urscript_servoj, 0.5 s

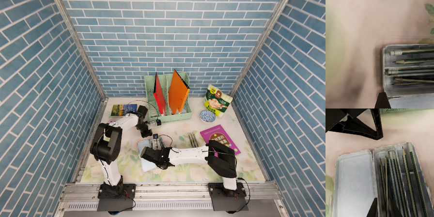R joints 74 114 75 -24 35 56, 216 101 70, 64 20 -74, 19 -98 -9, 15. L joints -18 106 71 -46 22 51, 326 132 61, 3 -40 -92, -95 -30 10, 0. Camera -123 64 885, 64 -2 -77, -1 -100 1
servoj([1.2907, 1.9863, 1.3058, -0.4203, 0.6035, 0.9769]) # right
rq_move(213) # right
servoj([-0.3137, 1.8454, 1.2359, -0.7948, 0.3779, 0.8949]) # left
rq_move(255) # left

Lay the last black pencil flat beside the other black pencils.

servoj([1.2862, 1.9945, 1.2767, -0.3748, 0.5896, 0.9795]) # right
rq_move(215) # right
servoj([-0.3127, 1.8752, 1.2361, -0.8039, 0.3804, 0.8983]) # left
